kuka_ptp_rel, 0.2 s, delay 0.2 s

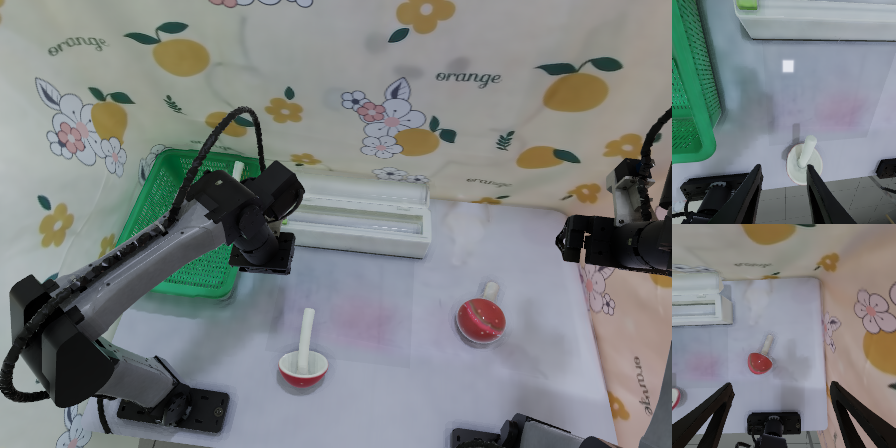R joints -12 77 98 -84 -6 -10, 276 -350 315, 47 1 -88, -1 -100 -1, 93. L joints -33 86 79 -75 3 -34, 233 144 179, 8 -12 -99, 0 -99 12, 42. Camera -69 -8 864, 51 7 -86, 14 -99 0

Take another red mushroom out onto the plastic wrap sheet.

L: PTP_REL {A1 3.86, A2 0.34, A3 0.03, A4 1.27, A5 1.57, A6 4.34}
L: GRIP(42.5)
